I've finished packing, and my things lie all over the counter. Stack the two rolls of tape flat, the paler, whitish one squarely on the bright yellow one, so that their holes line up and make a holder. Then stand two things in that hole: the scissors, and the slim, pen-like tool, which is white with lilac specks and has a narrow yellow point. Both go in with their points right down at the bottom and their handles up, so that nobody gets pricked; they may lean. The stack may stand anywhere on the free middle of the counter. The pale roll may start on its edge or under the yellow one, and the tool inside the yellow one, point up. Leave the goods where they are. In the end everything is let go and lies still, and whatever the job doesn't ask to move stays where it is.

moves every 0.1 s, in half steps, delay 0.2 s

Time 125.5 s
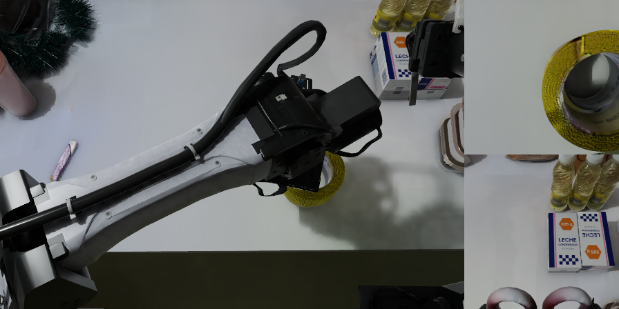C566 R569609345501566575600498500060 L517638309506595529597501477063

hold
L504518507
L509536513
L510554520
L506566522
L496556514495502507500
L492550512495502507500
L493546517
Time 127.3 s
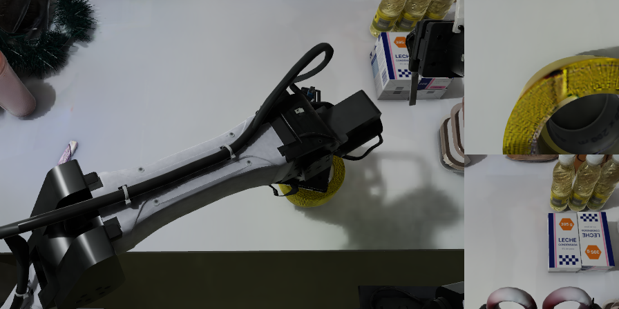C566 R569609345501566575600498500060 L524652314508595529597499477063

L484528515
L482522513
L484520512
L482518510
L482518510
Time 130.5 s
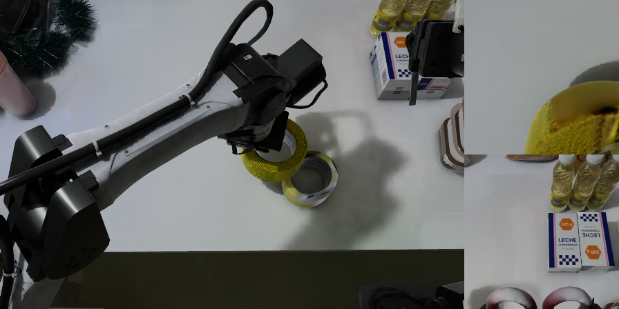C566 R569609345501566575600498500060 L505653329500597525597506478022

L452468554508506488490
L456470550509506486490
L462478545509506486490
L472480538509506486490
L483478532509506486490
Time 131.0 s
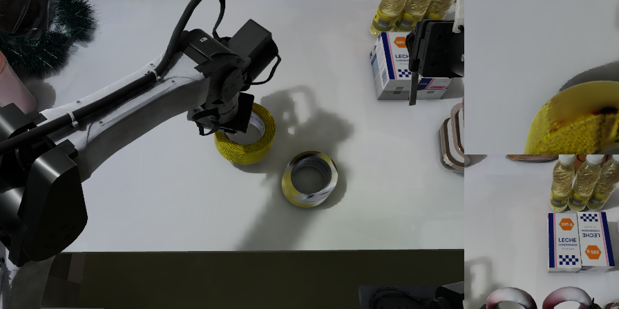C566 R569609345501566575600498500060 L492659340500597524598506479022

L496476522509506486490
L505476517509504486490
L509474513509504486490
L512468513509502486490
L508472509506502489490
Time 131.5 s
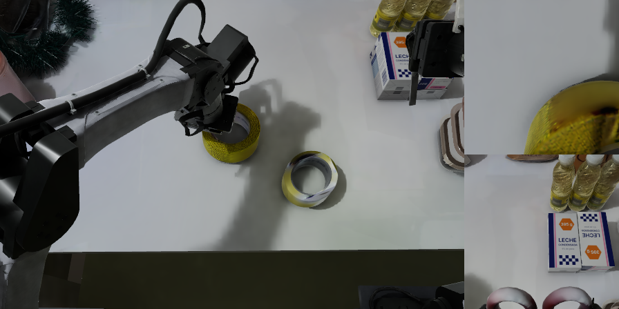C566 R569609345501566575600498500060 L487666343501597525597505477022

L507478507505502490490
L504482507506502492490
L504486504505502493490
L503492503503502495490
L503492503
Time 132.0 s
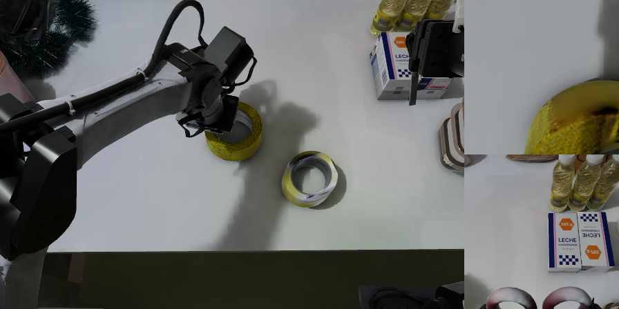C566 R569609345501566575600498500060 L488667344504596527597502477022

L503492503
L503492503
L503490503
L503492503
L503492503
L503490503
L500492503
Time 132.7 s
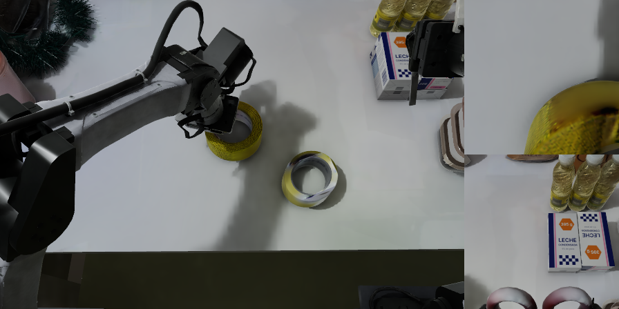C566 R569609345501566575600498500060 L488667344505596528597502476022

L500492503
L501492501
L501492501
L501492501
L501492501
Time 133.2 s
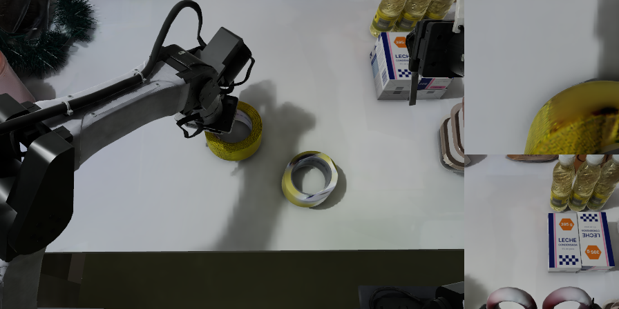C566 R569609345501566575600499500060 L488667344506596527597501476022

L501492501
L501492501
L501492501
L501492501
L501492501
L501492501
L501492501
L501492501
L501494501
L501492501
L501494501
L501494501
L501494501
L501494501
L501496501
hold
L501500501500500500540
L501500501500500500540
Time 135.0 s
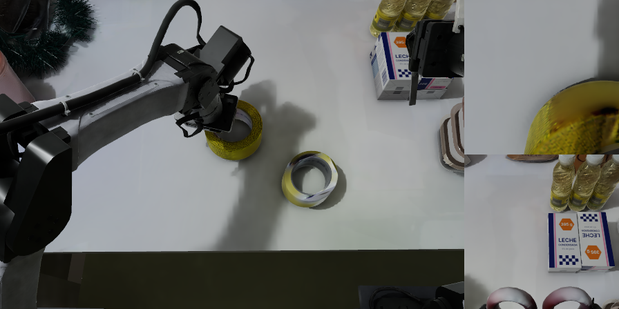C566 R569609345501566575600499500060 L488666344506596528597501476022

L501500501500500500528
L500506500
L500510500
L500510500
L500510500
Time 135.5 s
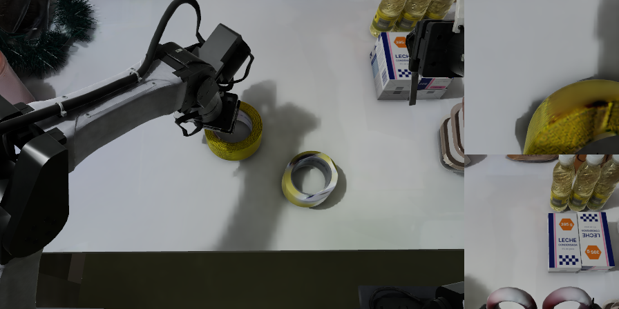C566 R569609345501566575600499500060 L488665345507596529597500476061

L500510500
L500510500
L500508500
L500508500
L500508500
L500508500
L500508500
L500508500
L500508500
L500504500
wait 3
L500480500
L500460500
L507426496
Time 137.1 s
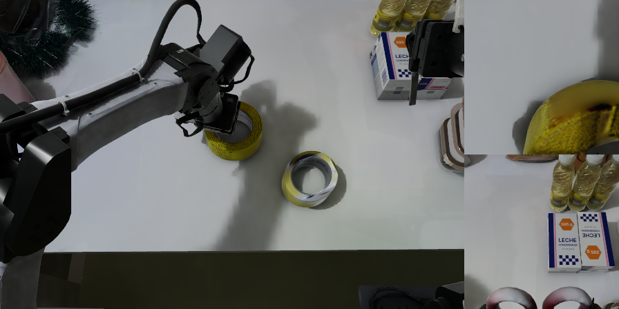C566 R569609345501566575600499500060 L488666345507596528597500476061

L512400492
L533414473504500496500
L553436455506500495500
L562454437506500495500
L567456431507500493500
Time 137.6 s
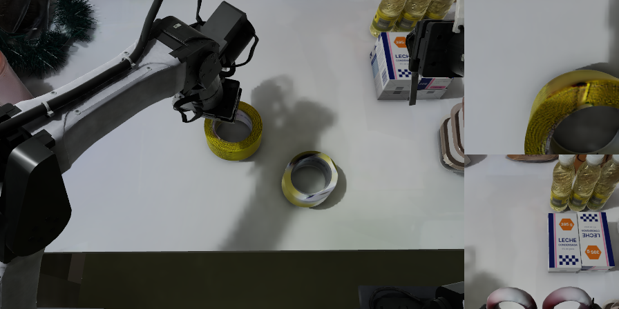C566 R569609345501566575600499500060 L489655343505597525597501476061

L559456434509498495500
L552456435510496496500
L550458433509496498500
L552460432509496498500
L553460436510496496500
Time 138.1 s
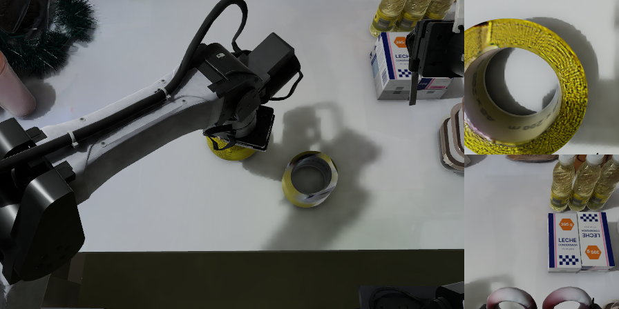C566 R569609345501566575600499500060 L502654331506597524596500473061

L554462441512496495500
L547468447510494496500
L539472454509494498500
L532480463507494499500
L520490474506496500500
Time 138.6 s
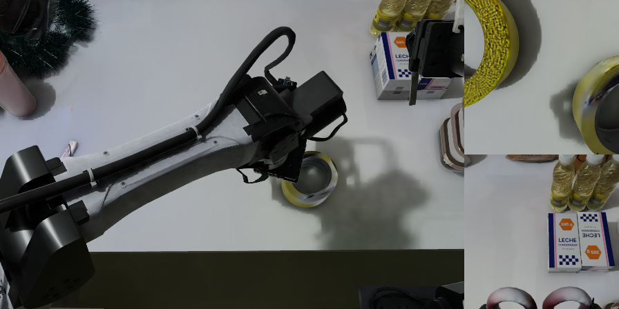C566 R569609345501566575600499500060 L514651316508596525596500472061

L515498478
L512502481
L512500481
L512500481
L511498482
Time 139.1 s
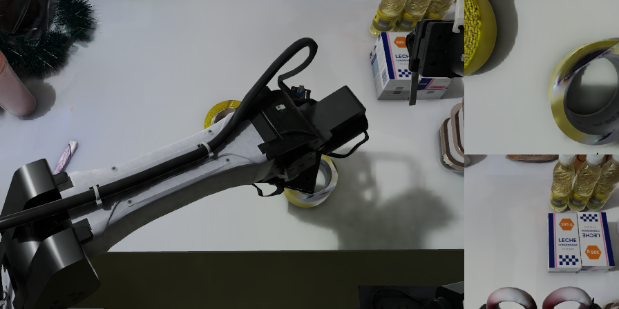C566 R569609345501566575600499500060 L519649311509596526596498474061

L511500482
L511500482
L508500485
L503500489
L502500493
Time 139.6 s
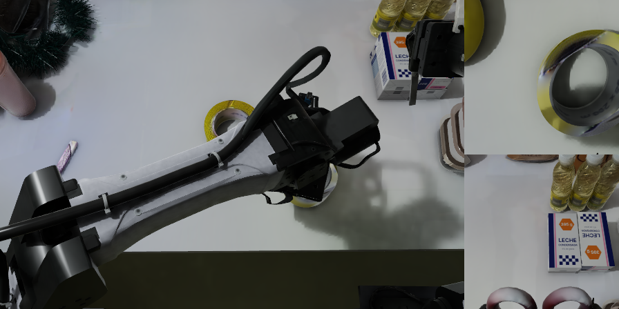C566 R569609345501566575600499500060 L521649309509596526597498474061

L499500496
L499500496
L499500496
L499500496
hold
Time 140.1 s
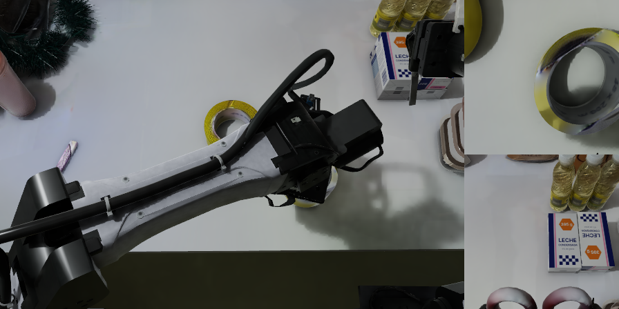C566 R569609345501566575600499500060 L522649308508596527597499474061

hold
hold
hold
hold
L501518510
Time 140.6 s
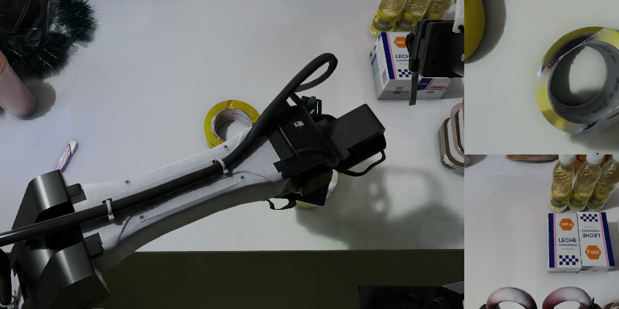C566 R569609345501566575600499500060 L522649308507596529597500474061

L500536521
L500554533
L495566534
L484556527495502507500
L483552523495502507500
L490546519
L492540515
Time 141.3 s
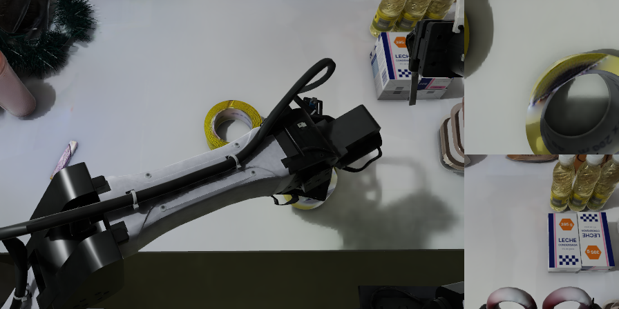C566 R569609345501566575600499500060 L524656312508595530597500475061

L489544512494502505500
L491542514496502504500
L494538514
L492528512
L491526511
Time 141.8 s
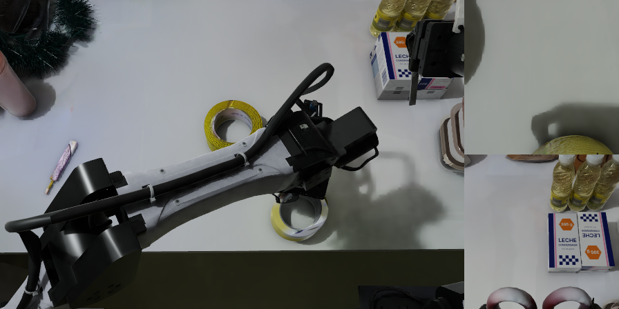C566 R569609345501566575600499500060 L525662314508595530597500474061

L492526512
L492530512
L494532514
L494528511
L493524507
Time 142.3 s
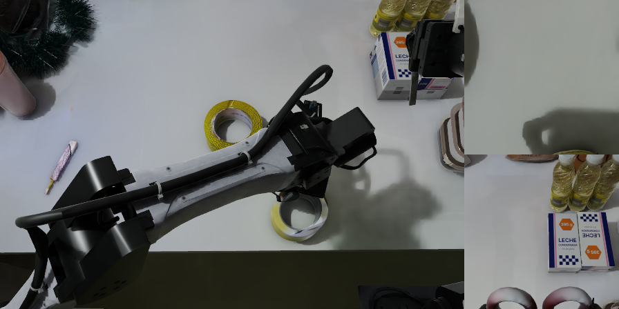C566 R569609345501566575600499500060 L526664316508595530597500474061

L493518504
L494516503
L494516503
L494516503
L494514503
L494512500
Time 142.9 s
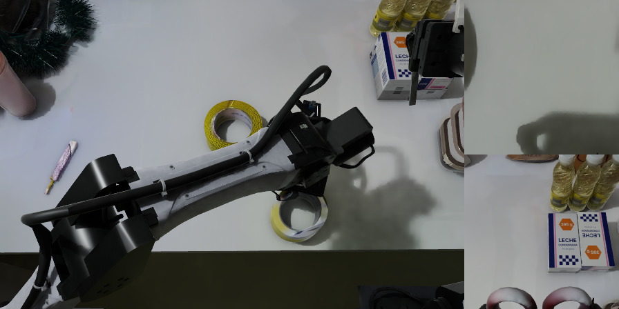C566 R569609345501566575600499500060 L525666317507595530597501474061

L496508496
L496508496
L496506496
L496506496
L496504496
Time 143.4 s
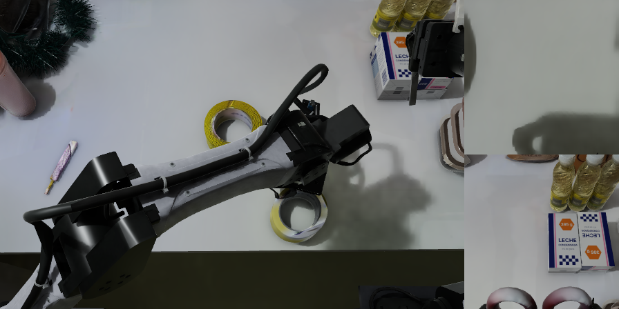C566 R569609345501566575600499500060 L525667318507595529596501473061

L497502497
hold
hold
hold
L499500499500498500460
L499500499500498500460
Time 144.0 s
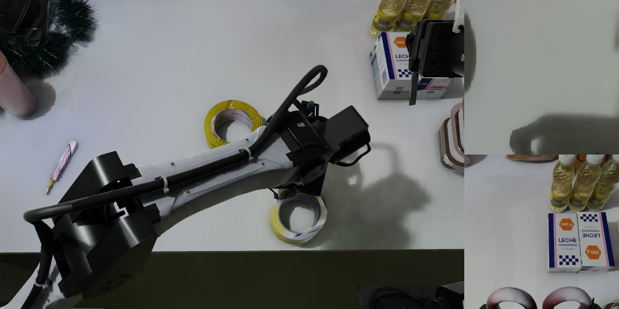C566 R569609345501566575600499500060 L525668317507596529596501473061

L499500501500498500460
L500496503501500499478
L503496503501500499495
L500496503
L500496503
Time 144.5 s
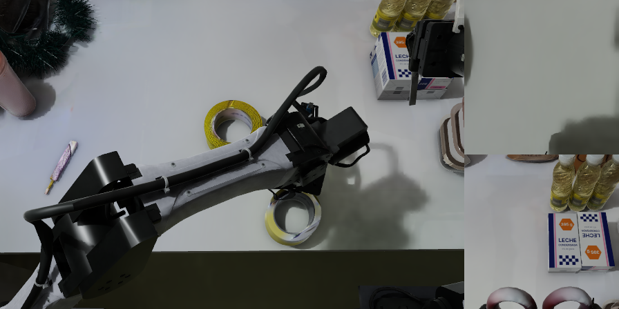C566 R569609345501566575600499500060 L525668317507596527596500473000

L501496501
L501496501
L501496501
L501496501
L501496501
L500496503
L501496501
L501496501
L501496501
L501496501
L501496501
L501496501
L501496501
L501496501
L501496501
L501496501
hold
hold
L501496501
hold
L501496501
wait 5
L501478501
L501460501
L503428497503500497514
L503404495503500495507
L496406471505504493514
L494410452505506490510
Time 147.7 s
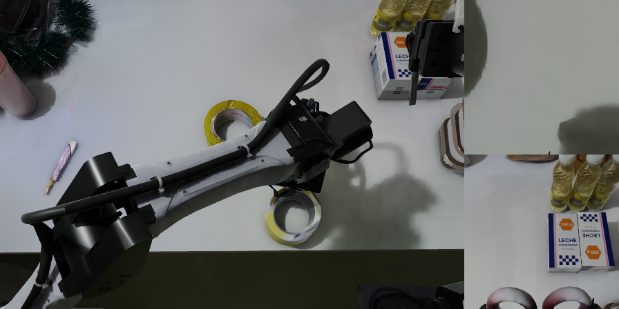C566 R569609345501566575600499500060 L523664316504596526596503473006

L491434454505504493507
L484464437502506496516
L473492428499506501516
L476498443499504501507
L484488450500502497516
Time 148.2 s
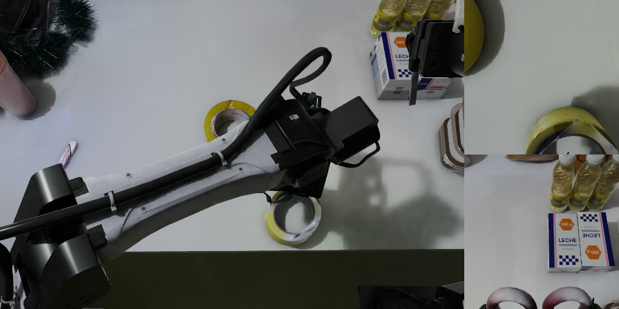C566 R569609345501566575600499500060 L521651309507596528595501470029

L484486452502502496516
L482486449502502496507
L488486457
L491488465502502496513
L490494471500502497513
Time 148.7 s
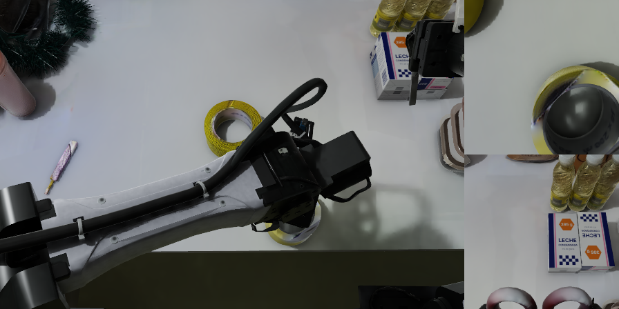C566 R569609345501566575600499500060 L517650299507596527594502467048

L490494471500502497506
L492494473
L492492473
L493492474
L493494474
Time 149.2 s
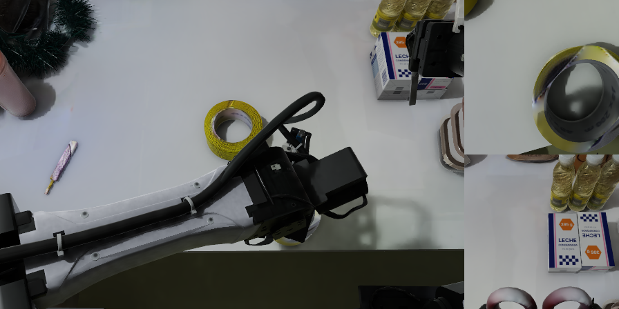C566 R569609345501566575600499500060 L515650295508596527594502466061

L494494478
L495496486
L496496490
L498496491
L496496490
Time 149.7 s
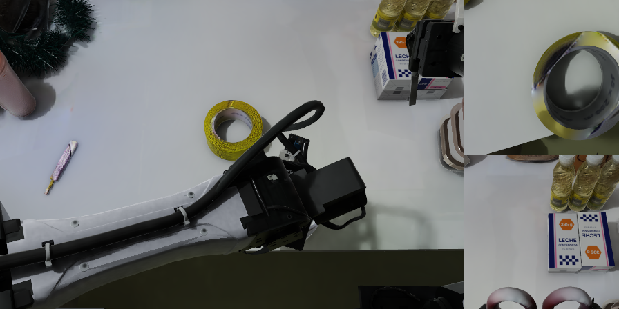C566 R569609345501566575600499500060 L514649293508596527594502466061

L498496491
L499496493
L500498494
hold
hold
hold
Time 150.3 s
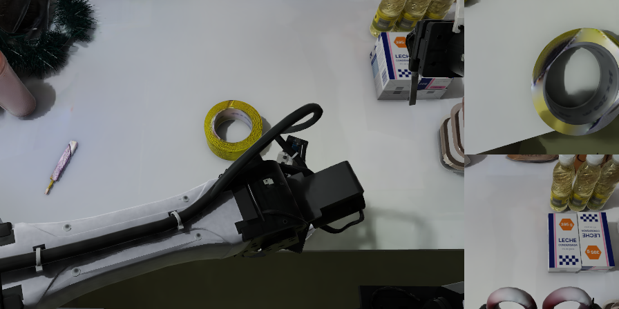C566 R569609345501566575600499500060 L514648291509596527594500466061

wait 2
L498516513
L497534524
L494552532
L491560538497502505500
L488552532497502508500
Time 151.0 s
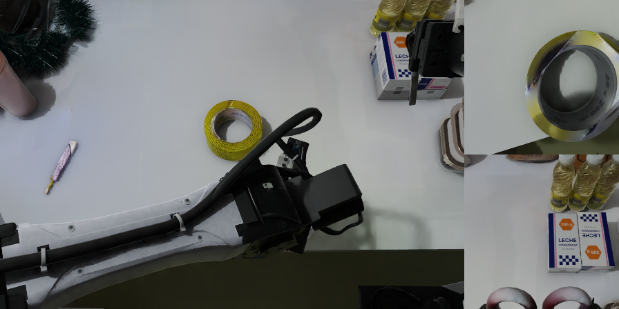C566 R569609345501566575600499500060 L515650292512595528594499466061

L493560525495504510500
L499568520494504511500
L495566515494504511500
L494564514494502511500
L495556512494502511500
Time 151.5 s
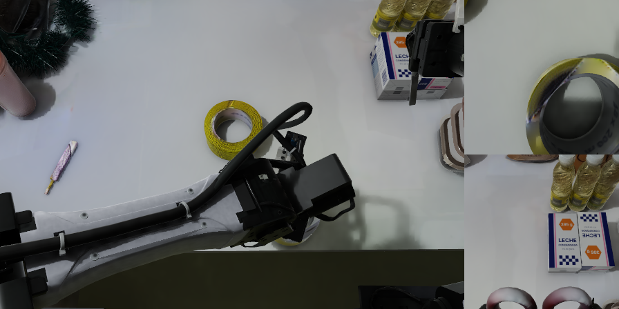C566 R569609345501566575600499500060 L516656297514594530594497466061

L496556514492502509500
L495550512492502509500
L496546514494502508500
L499546511494502508500
L499550511494502508500
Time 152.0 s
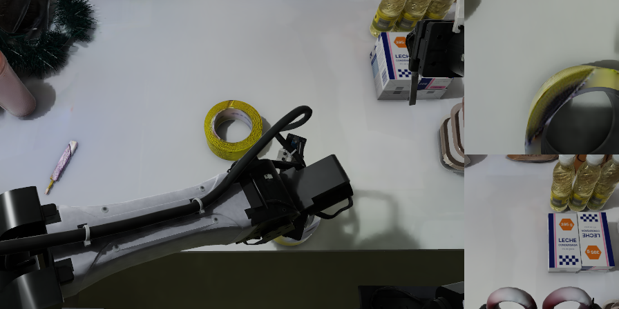C566 R569609345501566575600499500060 L516660299513595530594498465061

L499550514494500508500
L498544513494500505500
L497538511494500505500
L495534510494502505500
L493534507494502508500
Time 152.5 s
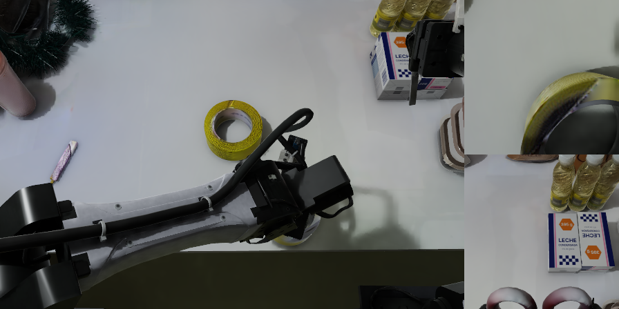C566 R569609345501566575600499500060 L517663300512595530594499465061

L493534507494502508500
L491536505494500508500
L494528503494500505500
L499514501
L503504500
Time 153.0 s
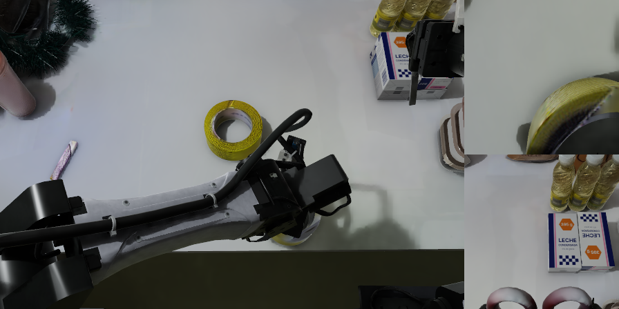C566 R569609345501566575600499500060 L517666301510595529594500465061

hold
hold
hold
L504496502
L504496502500500500460
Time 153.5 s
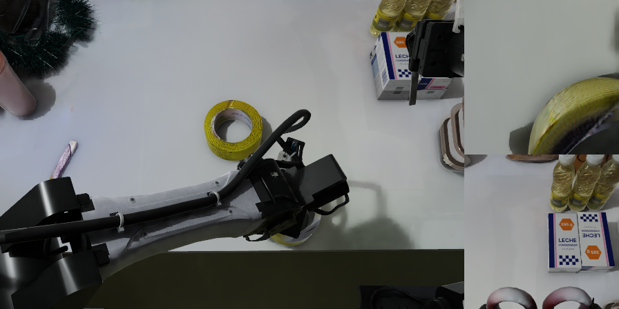C566 R569609345501566575600499500060 L516668301510596527594501465061

L503496503500500500460
L501496501500500500460
L503496500500500500478
L501498499501500499482
L501496499501500499482
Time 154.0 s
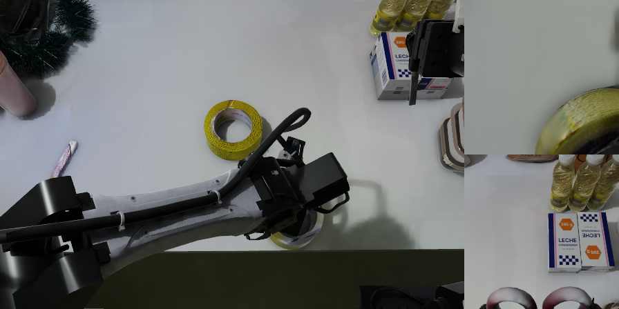C566 R569609345501566575600499500060 L516668301510596527594500465018

L500496500501500499482
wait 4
L500478500
L500458500
L491426514
L488394529
L480378558505500490490
L470368581508500485490
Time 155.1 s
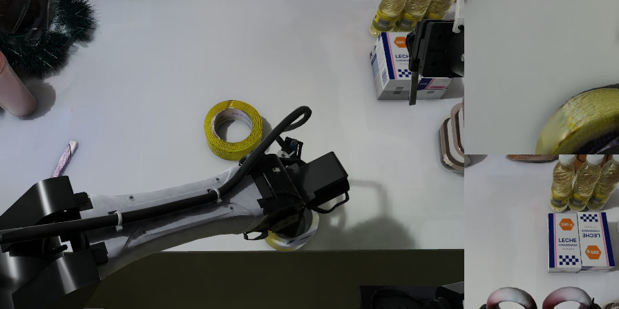C566 R569609345501566575600499500060 L514666300504597524593505465018

L461388586508502485490
L457412578505504488490
L463434563503506492490
L463446560503508492490
L463450563503508489490
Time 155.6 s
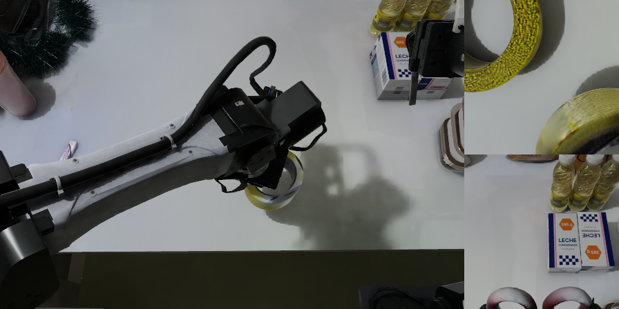C566 R569609345501566575600499500060 L505652315505596526595504468018

L463450563503506489490
L464450565506506489490
L471452558506508489490
L477458550506508489490
L483462544506506489490
